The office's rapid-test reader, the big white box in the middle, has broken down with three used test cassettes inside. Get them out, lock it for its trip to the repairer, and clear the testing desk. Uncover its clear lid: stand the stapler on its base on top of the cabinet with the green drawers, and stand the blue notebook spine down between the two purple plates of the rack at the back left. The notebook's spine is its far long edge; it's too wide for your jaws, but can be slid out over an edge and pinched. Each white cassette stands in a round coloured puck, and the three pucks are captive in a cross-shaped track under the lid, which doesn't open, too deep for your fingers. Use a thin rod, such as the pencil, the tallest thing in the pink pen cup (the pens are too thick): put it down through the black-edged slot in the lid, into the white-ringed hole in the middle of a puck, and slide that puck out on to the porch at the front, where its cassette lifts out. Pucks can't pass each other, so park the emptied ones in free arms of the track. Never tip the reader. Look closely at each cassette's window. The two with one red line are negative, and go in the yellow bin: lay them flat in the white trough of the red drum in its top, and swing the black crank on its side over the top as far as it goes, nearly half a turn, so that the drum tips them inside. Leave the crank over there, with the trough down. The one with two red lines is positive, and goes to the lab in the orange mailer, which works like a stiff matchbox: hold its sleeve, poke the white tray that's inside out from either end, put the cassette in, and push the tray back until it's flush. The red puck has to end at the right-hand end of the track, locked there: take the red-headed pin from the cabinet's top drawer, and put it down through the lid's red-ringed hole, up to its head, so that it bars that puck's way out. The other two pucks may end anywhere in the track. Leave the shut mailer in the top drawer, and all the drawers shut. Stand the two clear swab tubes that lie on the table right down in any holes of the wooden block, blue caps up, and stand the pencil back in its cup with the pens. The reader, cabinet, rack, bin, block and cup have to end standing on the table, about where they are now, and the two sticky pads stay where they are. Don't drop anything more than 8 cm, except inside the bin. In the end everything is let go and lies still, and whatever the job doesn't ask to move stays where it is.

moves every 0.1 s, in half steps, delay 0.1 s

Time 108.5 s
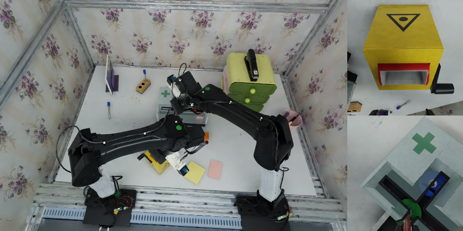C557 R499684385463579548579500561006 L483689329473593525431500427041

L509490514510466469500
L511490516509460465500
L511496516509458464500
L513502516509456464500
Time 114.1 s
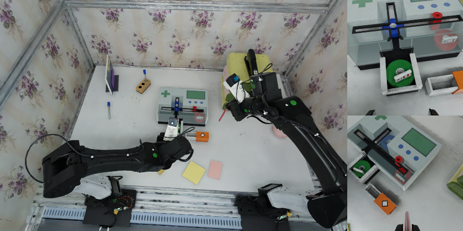C557 R547660366459573555579499561006 L499693353519553583598499479046

hold
hold
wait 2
L503510516496488503500
L504520532492474502500
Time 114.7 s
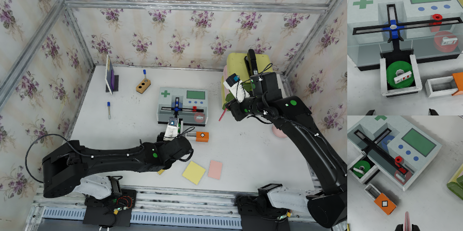C557 R547660366459572555579498561006 L499694354518553583598498480046

L507522545490464500500
L506514552491458496500
L499510553493454495500
L496514550491452498500
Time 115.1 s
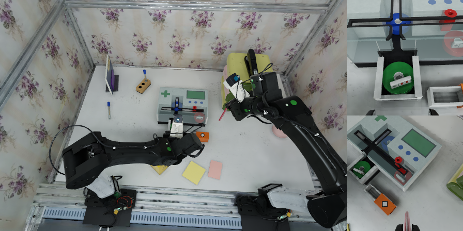C557 R547660366459572555579498561006 L503699359505557582600499494046

L491518549492452500500
L487520547490452500500
L480512533492464502500
L475516517495476503500
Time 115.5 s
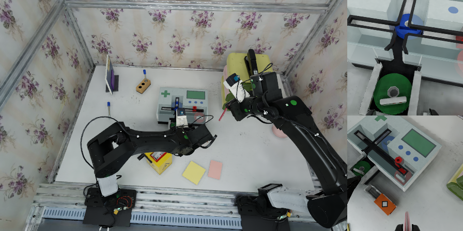C557 R547660366459572555579498561006 L505702367489561579599497516046

L473518508497488505500
L479524508499492506500
L480528510499494506500
L482528510499494506500
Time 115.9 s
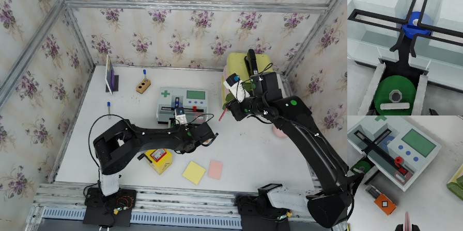C557 R547660366459572555579498561006 L504705369485562577598497522046

L484518509501496504500
L486514511
L486516511
L486518511499496504500
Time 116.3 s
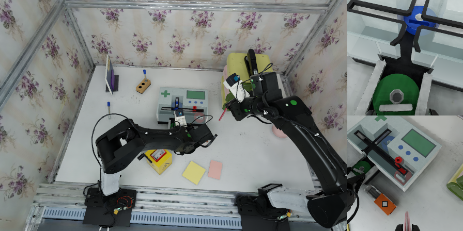C557 R547660366459572555579498561006 L504708369485562577597497522046

L484520511499496506500
L484514509499498506500
L485510507499498506500
L485506505499498506500
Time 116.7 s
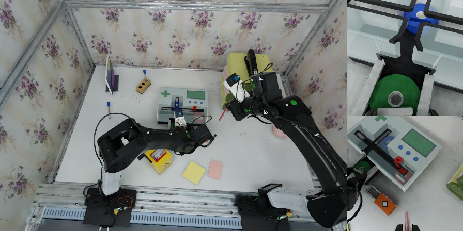C557 R547660366459572555579498561006 L503710370484562577597496523046

L487504505499498506500
L485504505498498509500
L485504505498498509500
L487504505497498507500
L490502502497500507500
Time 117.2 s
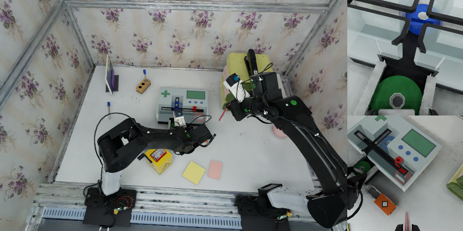C557 R547660366459572555579498561006 L503710370483561577597496524046

L494500501
hold
hold
hold
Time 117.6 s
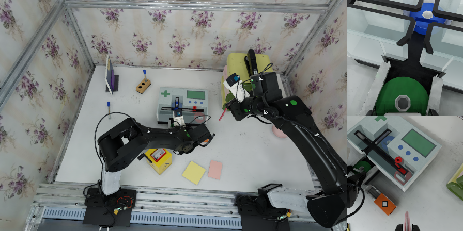C557 R547660366459572555579498561006 L501711370482562576597499524046

hold
hold
L502498502502500498460
L502498500502500498460
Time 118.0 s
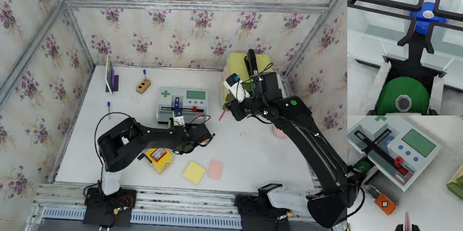C557 R547660366459572555579498561006 L501711370482562576597500524038

L502498500502500498471
L502498500502500498471
L502498500502500498471
L502478500
L502458500
L517434494502508498490
